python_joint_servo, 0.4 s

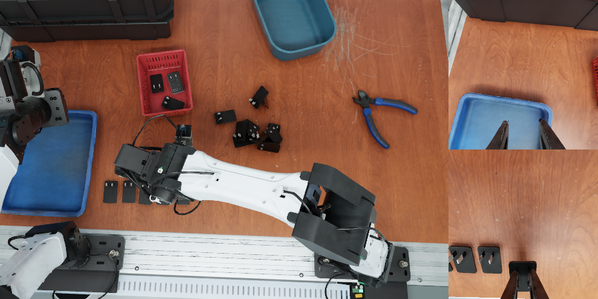R joints 72 120 93 -59 6 72, 144 84 51, 11 2 -99, 0 -100 -2, 14. L joints 10 65 43 -33 0 0, 293 350 131, 56 10 -82, 17 -99 0, 30. Camera 8 4 855, 26 -1 -96, 4 -100 2
right.servo_j([1.257, 2.102, 1.615, -1.029, 0.103, 1.256])
right.gripper.move(0.014)
left.servo_j([0.177, 1.132, 0.751, -0.578, 0.006, -0.002])
left.gripper.move(0.030)

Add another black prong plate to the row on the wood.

right.servo_j([1.268, 2.158, 1.628, -0.996, 0.127, 1.280])
right.gripper.move(0.006)
